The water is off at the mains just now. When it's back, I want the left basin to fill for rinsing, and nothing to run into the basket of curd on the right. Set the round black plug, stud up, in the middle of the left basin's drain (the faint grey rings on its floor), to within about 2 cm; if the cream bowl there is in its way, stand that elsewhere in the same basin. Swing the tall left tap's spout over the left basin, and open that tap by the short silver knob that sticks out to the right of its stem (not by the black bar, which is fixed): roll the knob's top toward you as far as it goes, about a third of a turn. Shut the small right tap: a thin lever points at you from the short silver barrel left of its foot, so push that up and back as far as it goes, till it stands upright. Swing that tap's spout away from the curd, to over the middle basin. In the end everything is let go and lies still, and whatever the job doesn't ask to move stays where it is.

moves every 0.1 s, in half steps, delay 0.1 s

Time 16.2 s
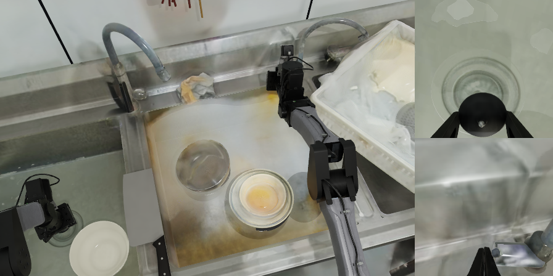C558 R557717458499531595600500501002 L384770344485596522585501553055

R525474507504506499500 L497514504
R526474505504506499500 L499504506
R526474505504506499500 L501498508
R526476505504506499500 L501498506
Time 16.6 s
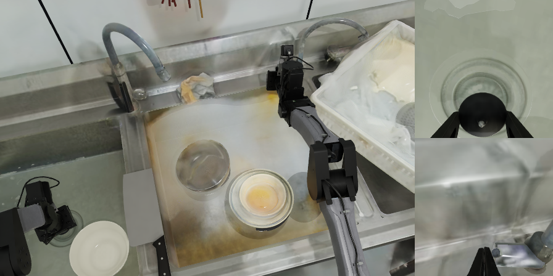C558 R557716458499531595600500501002 L383772343485596522585501553055

R526476505504506501500 L501500504
R526476505504506501500
R526476505504506501500
R526476505504506501500
R526476505504506501500
R524476505506506501500
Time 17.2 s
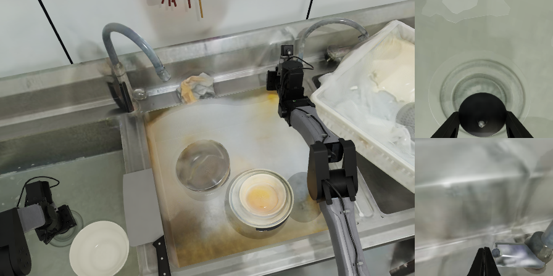C558 R557716458499531595600500501002 L383772344486596523585500552055

R524476505506506501500
R522478505506506499500
R522478505506506499500
R522478505506506501500
R522478505506506501500
R522478505506506499500
R522478505506506499500
R522478505506506501500
R524478505506506501500
R522478505506506499500
R520478505508506499500 L500504502
R516476502508508499500 L497506504
R508474497510508501500 L495516505
R501474492512506502500 L494524503
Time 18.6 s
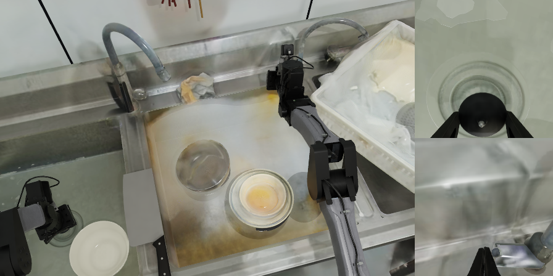C558 R557716458499531595600500501002 L383773345486596523585500552055

R501476478512506502500 L494530503
R501476464508506501500 L494532501
R500462466504502501505 L496524501
R503440478508500501505 L498516502
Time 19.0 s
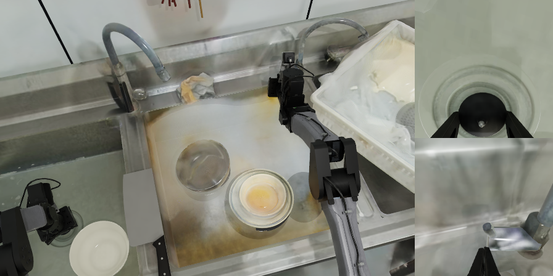C558 R559723454502533594600499498002 L382777345486596523585500552055

R503432490510500501500 L500514498
R501444492508500501500 L503514494
R491458491 L503514492498500500518
R479468489 L503514490496500499518
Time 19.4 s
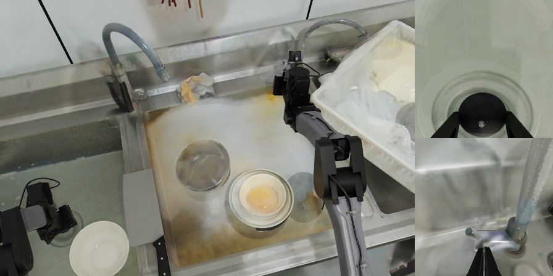C558 R564718455504530595600499496003 L381777346486596525585499552058

R473470488 L504514488496500499513
R473470488 L506514487
R473470488 L508516487
R473470488 L508516487
R473470488 L506514487
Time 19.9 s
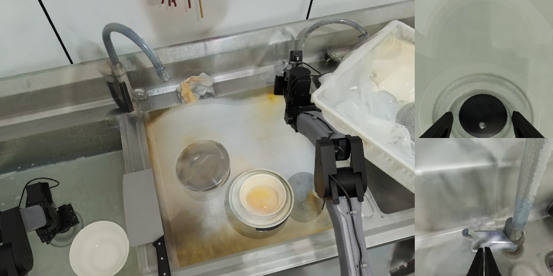C558 R564718454504530595600499496003 L381777347486596525585499552071

R475470491 L508514487
R482472496 L509498479490500497500
R482482498 L512480471488500496500
R482496498 L513432476488502496500
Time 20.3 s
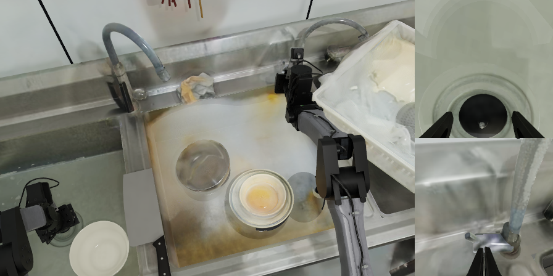C558 R564714454504528596600500496003 L381777347486596525585499552071

R482504496 L513382481492504497500
R482504496 L520326499510514503500
R484504496 L526288519529524510500
R484504498 L546278518544538516500
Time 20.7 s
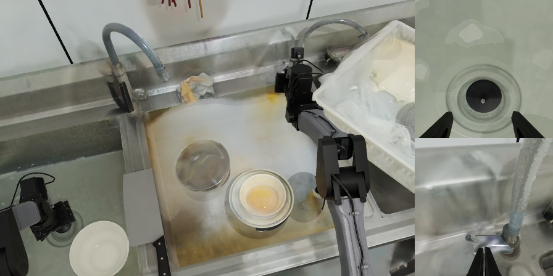C558 R564714454504528596600500496003 L382759346486595528587499549071

R484504498 L563288512552546517500
R484504498 L582302509554552517500
R484504498 L587304513558554520500
R484504498 L590306520560550520500
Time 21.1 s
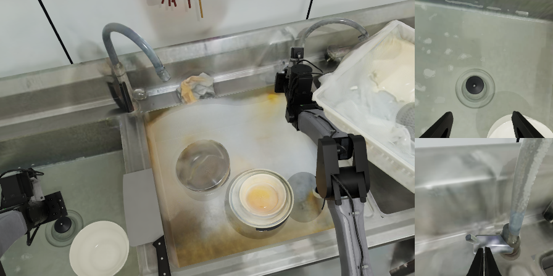C558 R564714454504528596600500496003 L390730346488584552596496529071

R484504498 L594310520562546518500
R488504496 L603320532555534513520
R494504497 L608332536547522508520
L619344550542514503510
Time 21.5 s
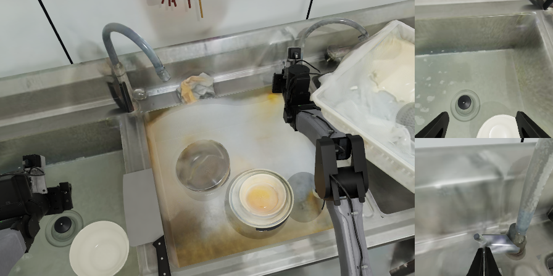C558 R561714454503529596600500497003 L404706350494568573600499509090

R504502499 L621346558542508501500
R504502499 L620336570544502502500
R504502499 L616330570546500500500
R502502498 L616330572547498498500
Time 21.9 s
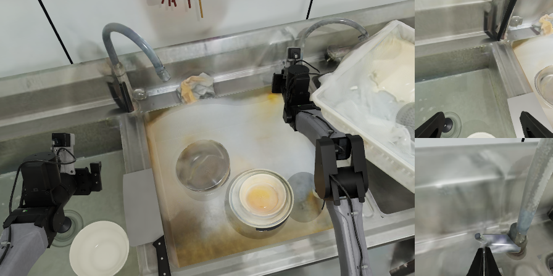C558 R561714454503529596600500497003 L426688360502556583600500498091

R504502499 L614342569545498498500
L614358569541498497500
L616374570537498497500
L616378568535500494500
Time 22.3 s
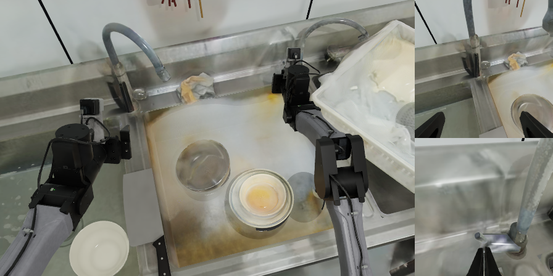C558 R561714454503529596600500497003 L447667372507539592600502492091

L618372566537500495500
L594390551531500494500
L572410536525500493500
L534446515515496494500
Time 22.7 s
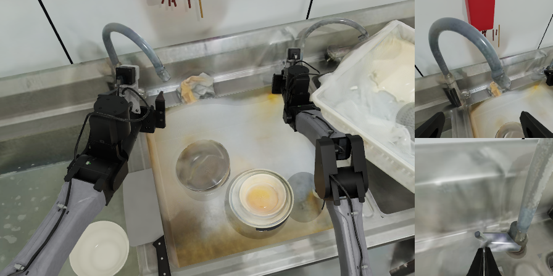C558 R561715453503529596600499497003 L466652382513524596599502486091

L514466504509496495500
L500480498504494497500
L500482498504494497500
L501482496504494497500
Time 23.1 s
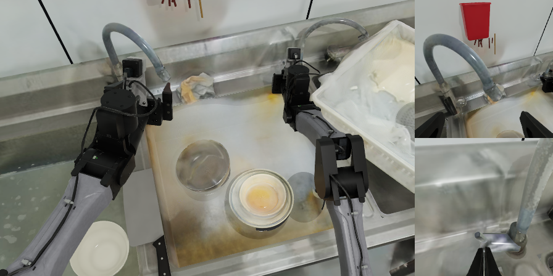C558 R561714453503529596600500497003 L467650384512522597599502487091

L501484496504494497500
L501484496504496497500
L503484496504496497500
L503484496504496497500
L503484496504496497500
L503484496504496497500
L503484496504496497500
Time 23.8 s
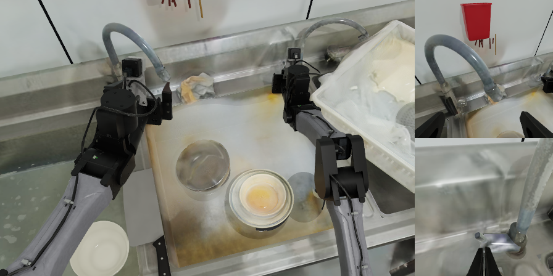C558 R561714453503529596600500497003 L467650384512522597599502488091

L503484496504496497500
L504484497504498497500
L504486497505498495500
L502484498505500495500
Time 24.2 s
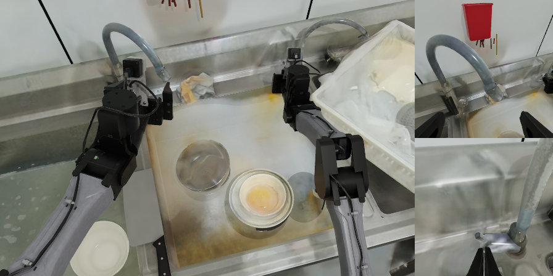C558 R561714453503529596600500497003 L467650384510522597599502489091

L502484498505500495500
L502484498
L502486498
L502484498
L502484498
L502484498
L502484498
L502484498
L502486498
L502486498
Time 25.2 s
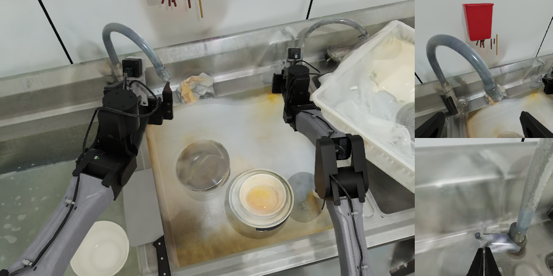C558 R561714453503529596600500497003 L467649384510521597599501489091

L503488496
L503490496
L501490496
L503490496
R498504502 L503496506500500500500
R499506504498500500500 L504500515
R499506508 L507508539498502502500
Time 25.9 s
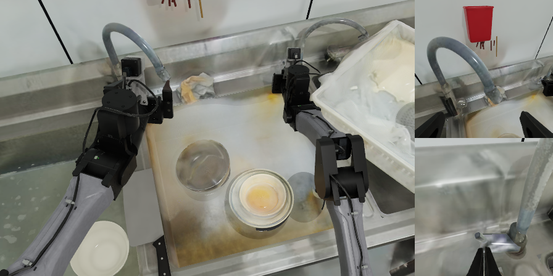C558 R561714453503529596600500497003 L467647384511519598599500489091

R500506514 L509526558494502503500
R498506518 L509544572489502505500
R499510522 L509560572483502506500
R499532520492500499500 L503560571483502506500
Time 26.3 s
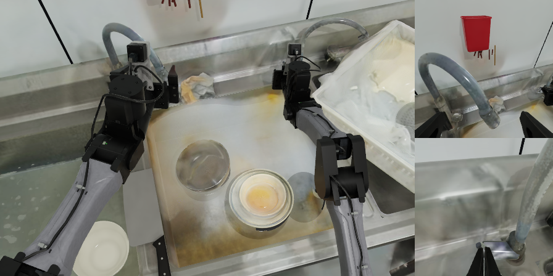C558 R561707456502525597600500497003 L471646395511516598599500489091

R502558518488500498500 L497556570483500506500
R500580514484500498500 L495542556487500504500
R500590512482500498500 L494534544491502505500
R499584510484498498500 L493538521489502505500
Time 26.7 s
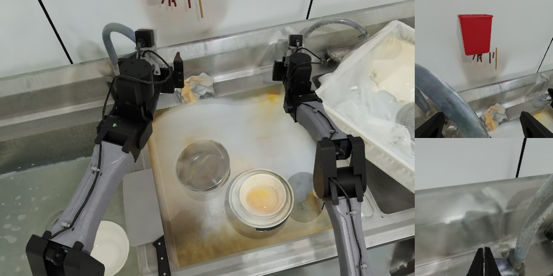C558 R561705458502524597600500497003 L472647405510514598600499490091

R499572510488498498500 L492536511487502504500
R499564506490498499500 L480530501491504505500
R499562506490500499500 L470516496497508504500
R499564504490500499500 L438518482497508504500
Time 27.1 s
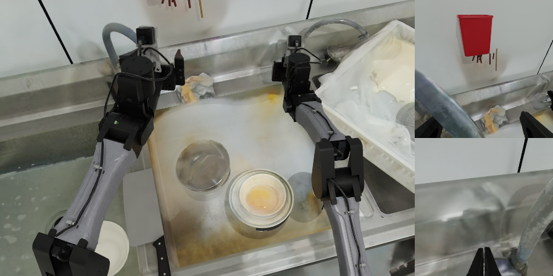C558 R561705459502524597600500497003 L472652406510517598599499490091

R499566504490500499500 L408488462502508502500
R500568502488498498500 L389442439512508500500
R500568502488498498500 L384412428518506498500
R500568502488498498500 L372416433520502501500
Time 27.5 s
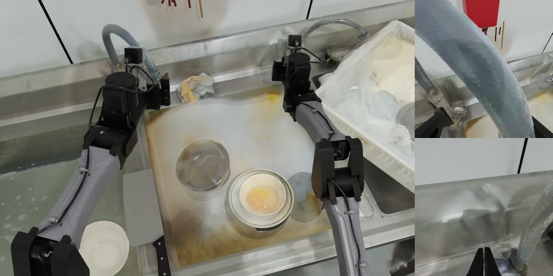C558 R561705459502524597600500497003 L461663399516528595599498484091

R500568502490500499500 L359416439522498501500
R500566502490500499500 L347418452524496501500
R500562502490500499500 L335418462524492503500
R500552502492500499500 L333418478524492503500
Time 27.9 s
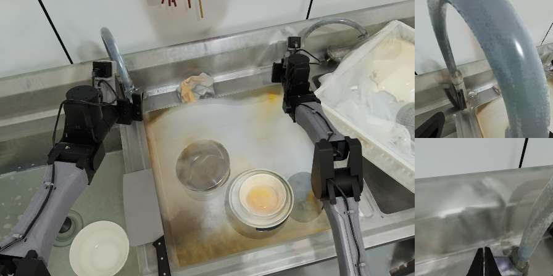C558 R561707459503525597600500497003 L444665392518531593598497482091

R500548502492500499500 L341418485524494503500
R500548502492498499500 L355418497522496503500
R498548502492498499500 L366420509522496503500
R500548502492500499500 L397416517524498505500
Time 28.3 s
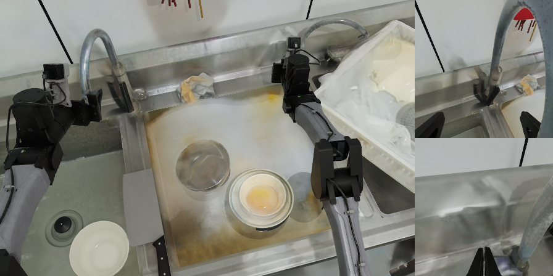C558 R561707459503525597600500497003 L416657393511525596599497489091

R500548502492500499500 L425446520518500504500
R500548502492500499500 L460484501508502503500
R500548502492500499500 L478494481503502504500
R500548502492500499500 L489488442
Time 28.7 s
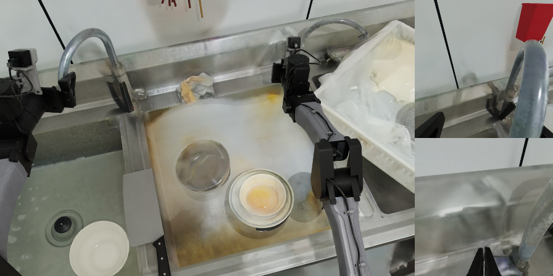C558 R561707459503526597600500497003 L411653395512520597599498489091

R500548502492498499500 L490482406
R500548502492498499500 L498456379509498511500
R500548502492500499500 L506420374520498519500
R500548502492500499500 L529432405530498550500
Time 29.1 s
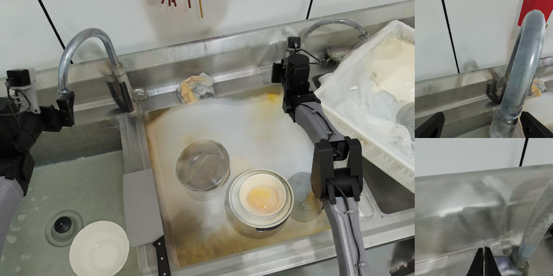C558 R561707459503526597600500497003 L411656380510524597600498490091

R500548502494500499500 L546468438530496579500
R500548502494500499500 L570522473526494594500
R500548502494500499500 L590556492519496599500
R500548502494500501500 L585560495519494599500
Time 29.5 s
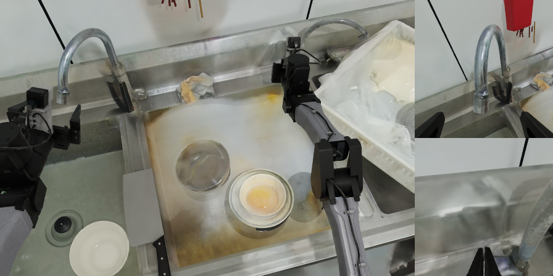C558 R561707459503526597600500497003 L423658374506515599594534490091

R500548502494498501500 L575554500523494600500
R500548502494498499500 L567570515521492600493
R500548502494500499500 L563592524517494601493
R500548502494500499500 L553614545511496600491
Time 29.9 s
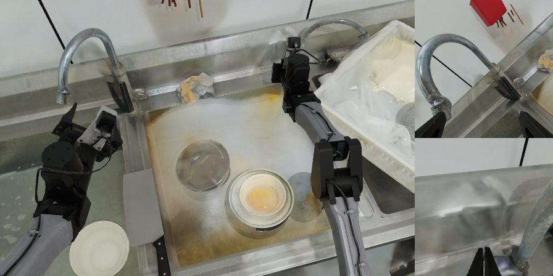C558 R561707459503526597600500497003 L439669376503507600569572493085

R500548502494500499500 L545620556509496602495
R500548502494500499500 L535622575508498596500
R500548502494500499500 L530608591508500590500
R500548502494500501500 L523572588509502558500
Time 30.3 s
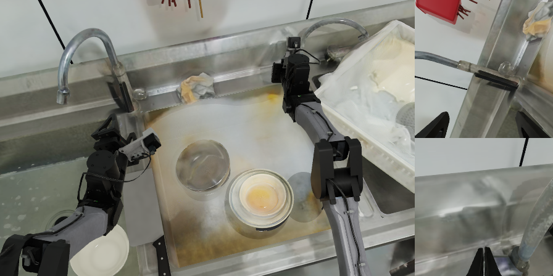C558 R561707459503526597600500497003 L446694387502510599530595490080

R500548502494500501500 L516552577506500529500
R500548502494500499500 L513538568504500513500
R500548502494498501500 L513538568501500508500
R500548502494498501500 L513548568497500508500
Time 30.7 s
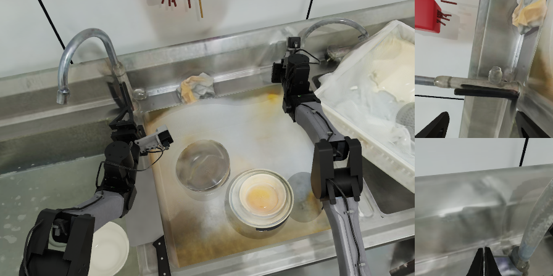C558 R561707459503526597600500497003 L449700400502505600520598495080

R500548502494500499500 L511562568493500507500
R500548502494500499500 L509562556491500507500
R502548502494500499500 L505558541489500507500
R500548502494500499500 L501550520487498506500
